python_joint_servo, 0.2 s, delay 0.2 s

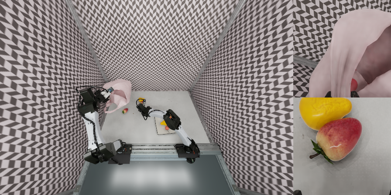R joints 53 138 103 -16 35 41, 429 100 49, 76 7 -65, 2 -100 -8, 87. L joints 26 71 86 -40 34 67, 352 378 413, 93 -17 -34, -37 -56 -74, 18. Camera -107 66 900, 63 0 -78, 0 -100 0
right.servo_j([0.921, 2.405, 1.795, -0.284, 0.608, 0.710])
right.gripper.move(0.087)
left.servo_j([0.459, 1.237, 1.506, -0.699, 0.585, 1.162])
left.gripper.move(0.018)

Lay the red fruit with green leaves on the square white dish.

right.servo_j([0.934, 2.443, 1.898, -0.310, 0.701, 0.815])
right.gripper.move(0.086)
left.gripper.move(0.000)
